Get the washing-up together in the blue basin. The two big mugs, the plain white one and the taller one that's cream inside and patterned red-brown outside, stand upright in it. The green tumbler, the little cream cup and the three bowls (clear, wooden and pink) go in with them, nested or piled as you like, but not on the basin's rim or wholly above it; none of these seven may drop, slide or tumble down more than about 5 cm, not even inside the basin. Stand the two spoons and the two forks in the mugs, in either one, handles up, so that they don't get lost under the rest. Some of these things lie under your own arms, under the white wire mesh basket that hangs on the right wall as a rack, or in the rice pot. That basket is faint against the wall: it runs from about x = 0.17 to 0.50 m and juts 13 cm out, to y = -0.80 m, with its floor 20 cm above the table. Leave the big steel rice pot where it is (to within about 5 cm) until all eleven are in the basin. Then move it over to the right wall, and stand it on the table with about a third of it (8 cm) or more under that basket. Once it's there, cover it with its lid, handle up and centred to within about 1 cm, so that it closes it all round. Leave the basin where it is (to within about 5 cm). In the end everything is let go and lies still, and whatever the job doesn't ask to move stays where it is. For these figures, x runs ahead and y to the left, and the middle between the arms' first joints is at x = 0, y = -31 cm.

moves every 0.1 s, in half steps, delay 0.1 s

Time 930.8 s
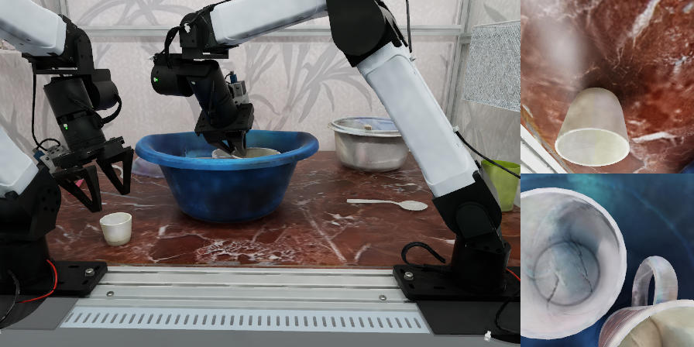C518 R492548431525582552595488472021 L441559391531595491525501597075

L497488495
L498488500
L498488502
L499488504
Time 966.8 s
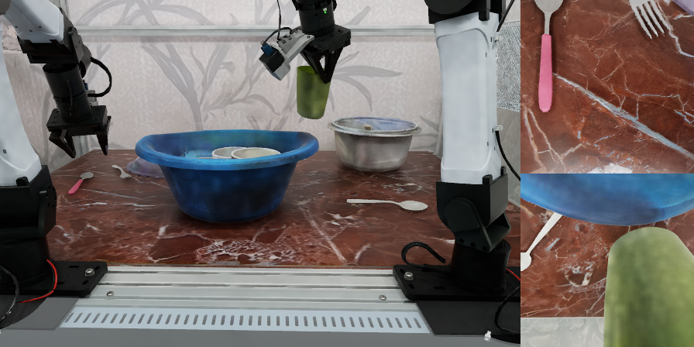C518 R528513432522589540455473585004 L408554441495592539598497519061

R436490499505480497496 L475492540529506504500
R420490500507474496496 L471496539529506504500
R434492499505478497496 L479492537527506505500
R441500500503478495496 L479490537526506505500
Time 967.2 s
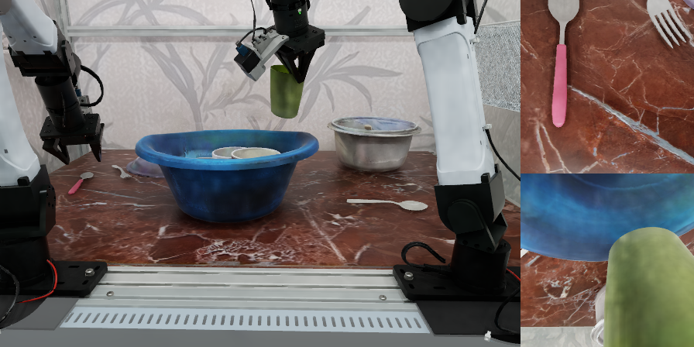C518 R516513431518588543446472580004 L404557442494590544598498518061

R438502506503476493496 L479490537526506505500
R424506507503472493496 L475494536526504505500
R437506503500476492496 L480494533523504503500
R441514502500476490496 L482494532523506503500
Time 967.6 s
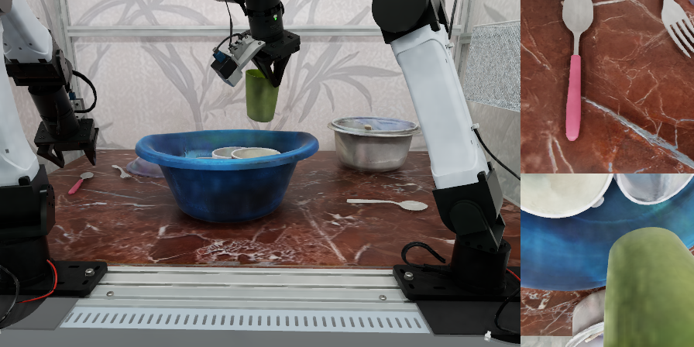C518 R505516433514588545438472573004 L401559443492587549598499517061

R444520505498476490496 L482494534521506504500
R436528505498474488496 L480498533521506504500
R449524502498478488496 L484496532519506502500
R456532503496480489496 L484498530519506502500
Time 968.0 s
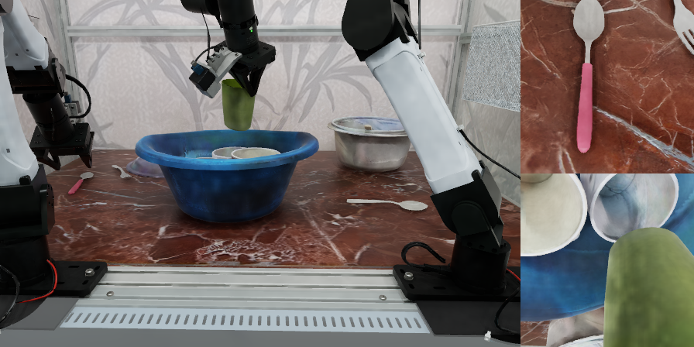C518 R494521435512588546430474567004 L398561444492585552599499517061

R460538506496482489496 L482500530521506504500
R465536507496484491496 L483500528519504504500
R482552512494488489496 L483498528519504504500
R499562516492492489496 L484494530519504504500
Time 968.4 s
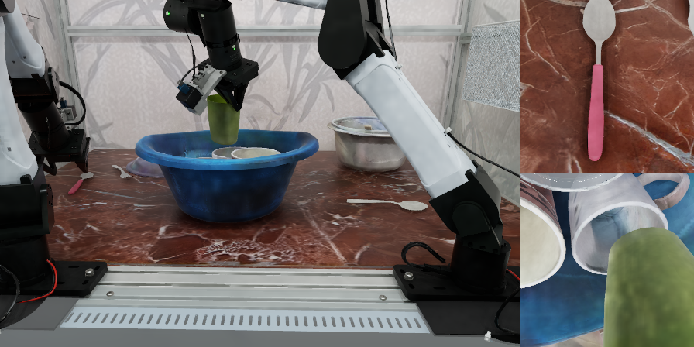C518 R489529437515588544426480564004 L396564445491583554599500516061

R507566523492494491496 L484494530519504502500
R503550524495494497496 L489494527517504503500
R500540522496494501496 L493490526515504501500
R495534517498494502496 L497486523515504501500
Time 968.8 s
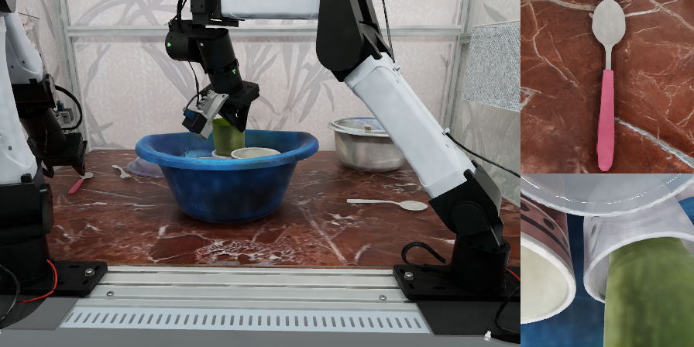C518 R491539439521589540424489564004 L394565445490582557599501516061

R497530515498494502496 L497484523513504502500
R499524515 L498484521513504502500
R498516513 L498486521513504502500
R498510511501496504496 L498488519510502500500
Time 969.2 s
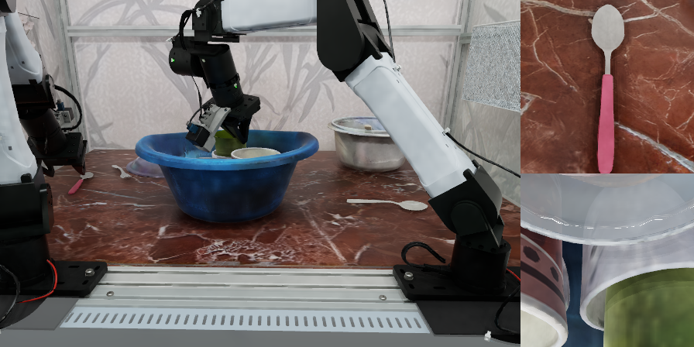C518 R492546441522590538424492564004 L393564447491580559599501515061

R496502509501496506496 L498492513506502501500
R498500509501496506496 L499496506
R500504508 L501496504
R502504508 L500498502
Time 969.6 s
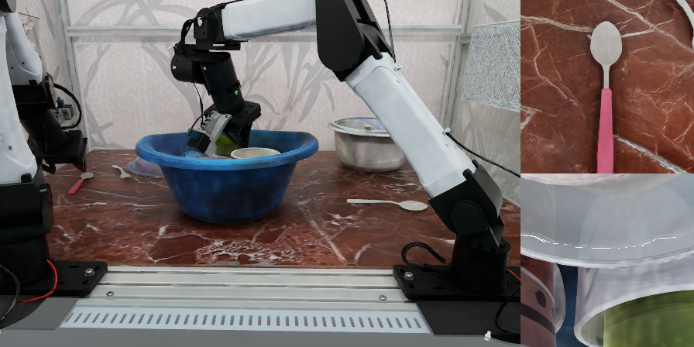C518 R493549441522590538424492564004 L393563448491579561599500514061

R499496506
R498492502
R496488501
R496486501
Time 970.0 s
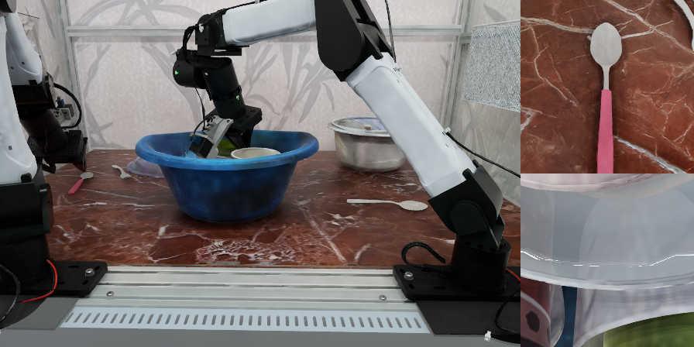C518 R493551442522590538424492564004 L393563448491579561599500514061

R496484501
R498484500
R498484500
R500482500
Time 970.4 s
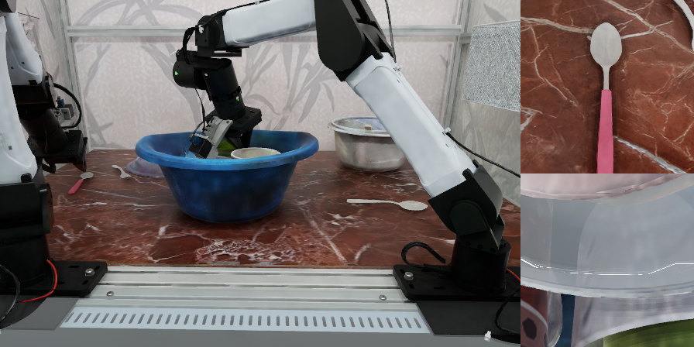C518 R493551442522590538423492563004 L393563448491579561599500514061

R500480502
R500484502
R500494502
hold
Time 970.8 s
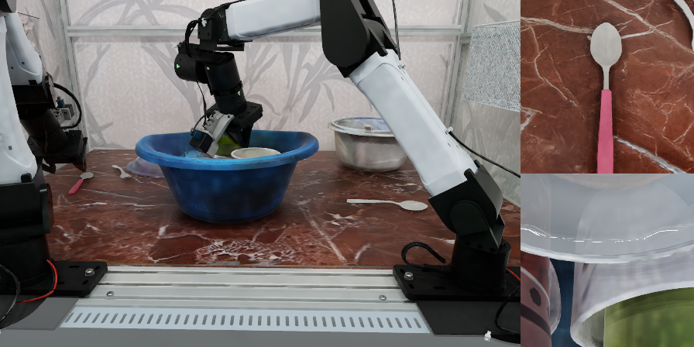C518 R492548442519590539423489563004 L393563448491579561599500514061

R500504500
R500504500
R500504500
R500504500
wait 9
R500504500500500498520 L498506500502500500483
R500504500500500498520 L498512500502502500483
R500504500500500498515 L498518502502502500491
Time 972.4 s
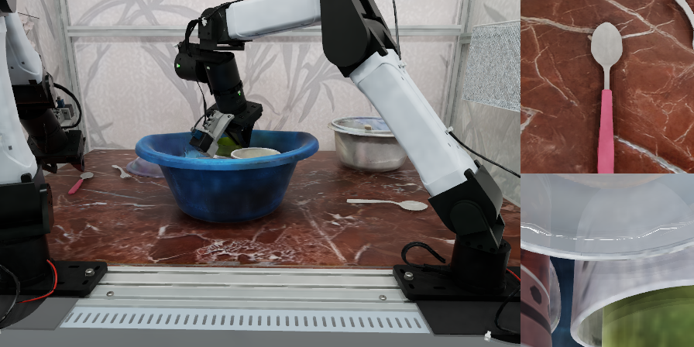C518 R492548442519590539423489563023 L393564448491579561599500514045

L498520502
L500522500
L502524498504504501500
L501526496
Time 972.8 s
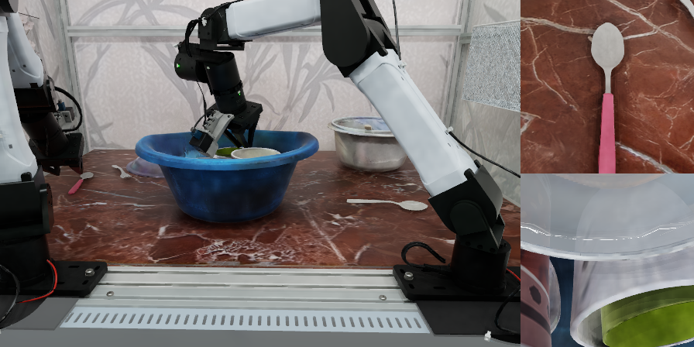C518 R492548442519590539423489563023 L393566450491578561599501514045

L501526494
L501524496
L503524493
L505526493502504498500
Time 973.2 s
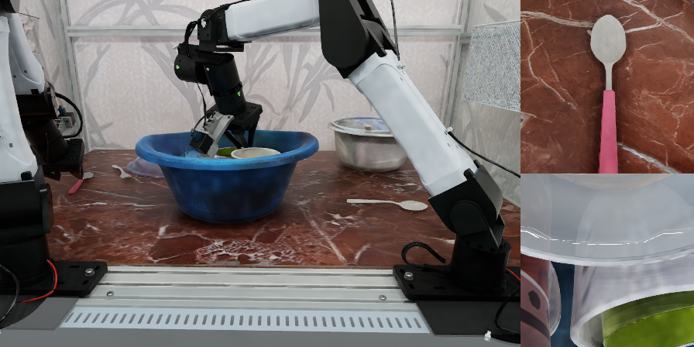C518 R492549442520590539423490563023 L393569449490578562599501514045

L505526493
L505526493
L504526491
L504526491500502498500
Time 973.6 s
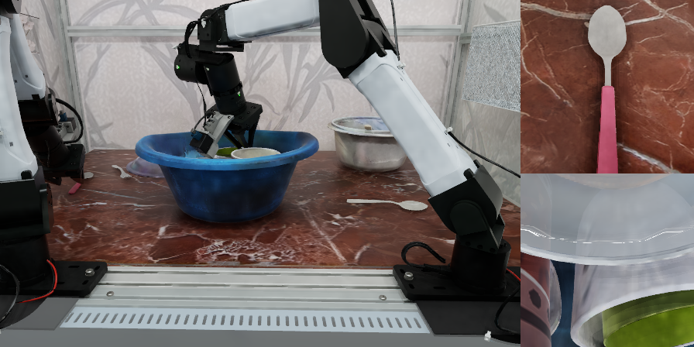C518 R493548442520590539423490563023 L393572449491578561599501513045

L504526491
L505524493
L504522491
L504520491
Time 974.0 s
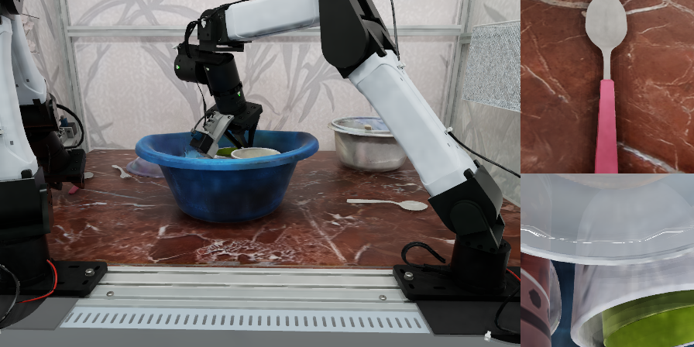C518 R493548442520590539423490563023 L393574449491579561599501513045

L505520493
L504520491
L504522491
L504520491
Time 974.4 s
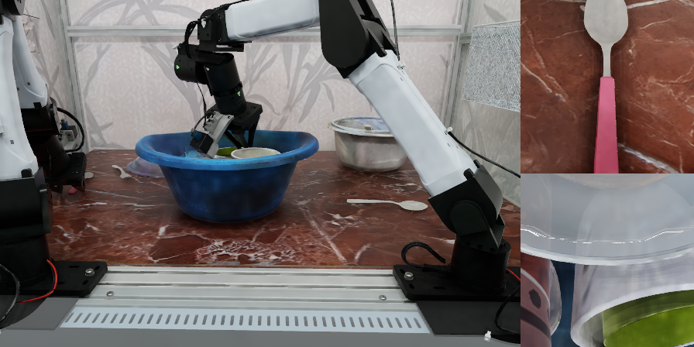C518 R493548442520590539423490563023 L393576449491578561599501513045

L506518489
L505518487
L507518484
L507518484
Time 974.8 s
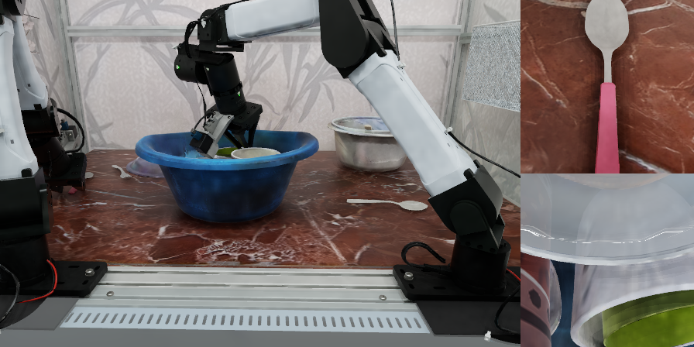C518 R493548442520590539423490563023 L392576450491577563599501513045

L507520484
L507518484495502497500
L500500500500500500500
hold
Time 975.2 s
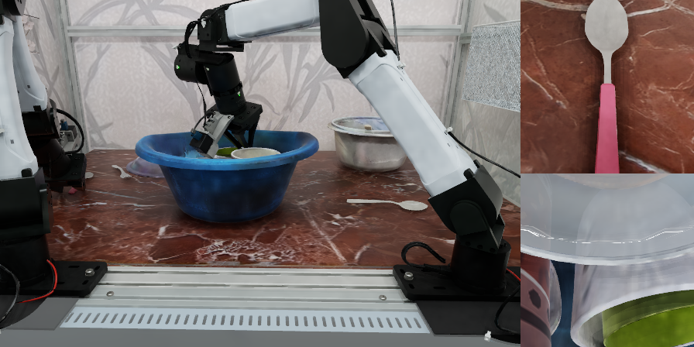C518 R493548442520590539423490563023 L392576450491576564599501513045

hold
hold
L500500500500500500460
L500500500500500500460
L500500500500500500476
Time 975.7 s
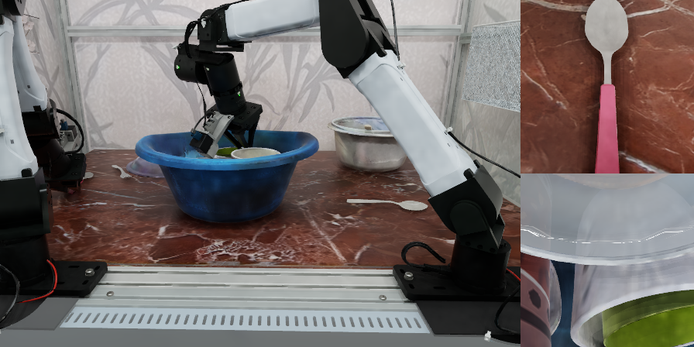C518 R493548442520590539423490563023 L392576450491576564599501513012

L502500500500500500489
L500500498500500500489
L500500500500500500489
L502500500
L500500498
L500500500
L500500500
L502500500
L502500500
R505476483497502496500 L505482485491496494490
R509454465494504493500 L509462472484492489490
R502432459498510498500 L529428463478488482490
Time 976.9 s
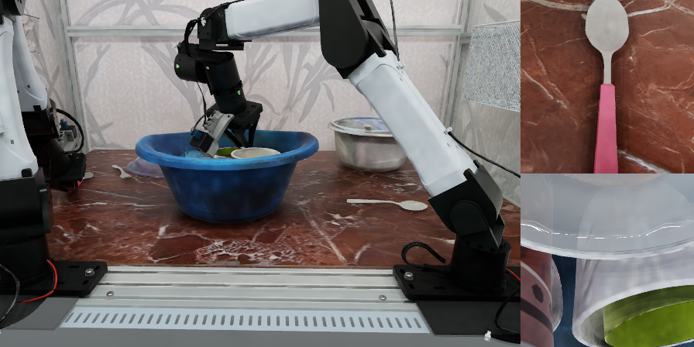C518 R493546442520590539424490564023 L393575449492578561599500513012

R494424452499512504500 L545402462479482476490
R513440454497518507500 L552392473485482477490
R538456458495522507500 L556402472487484478490
R557466460491524506500 L554418467483484479490
